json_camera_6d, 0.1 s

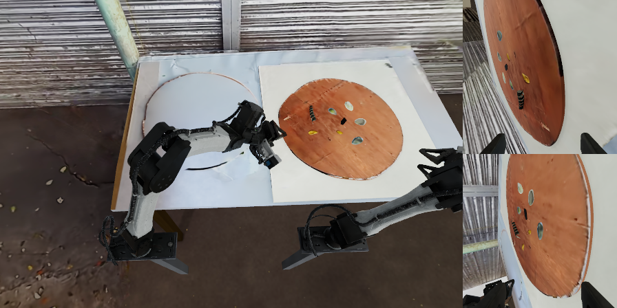R 612 17 828, -43 -41 80, 32 76 56, 63. L 161 -52 908, 79 7 61, -56 50 67, 63. Camera 860, 0 -48 -88
{"right": {"position": [0.612, 0.017, 0.828], "rotation": [0.845, -0.499, 0.193, 0.322, 0.762, 0.562], "gripper": 0.063}, "left": {"position": [0.161, -0.052, 0.908], "rotation": [0.260, 0.864, -0.431, -0.555, 0.499, 0.665], "gripper": 0.063}}

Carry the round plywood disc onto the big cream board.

{"right": {"position": [0.610, 0.022, 0.822], "rotation": [0.868, -0.434, 0.242, 0.257, 0.809, 0.528], "gripper": 0.064}, "left": {"position": [0.159, -0.062, 0.880], "rotation": [0.270, 0.835, -0.479, -0.497, 0.547, 0.673], "gripper": 0.064}}
